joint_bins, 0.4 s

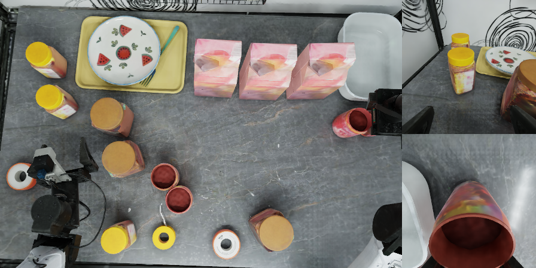R joints -17 136 127 -80 1 74, 445 -438 82, 1 -2 -100, -100 2 -1, 56. L joints -4 88 12 62 -15 -5, 356 323 109, 95 21 -23, 22 -98 3, 90. Camera 277 3 865, 15 -1 -99, 2 -100 1

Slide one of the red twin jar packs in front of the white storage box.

124 133 137 124 128 123 157 128 128 128 128 128 128 255
